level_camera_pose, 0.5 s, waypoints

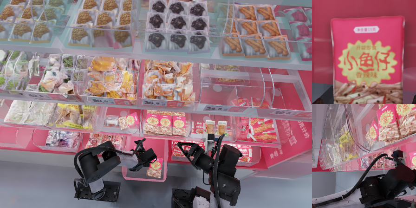R 132 673 240, -69 35 63, 43 90 -4, 91. L -81 1032 303, -6 92 39, 100 7 -1, 86. Camera 1065, 2 82 57, 100 -2 0
R533668310431535563543590496091 L480758326494592539600507499086

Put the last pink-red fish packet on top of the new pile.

R533668310431535563543590496092 L480761329495592540600507498087
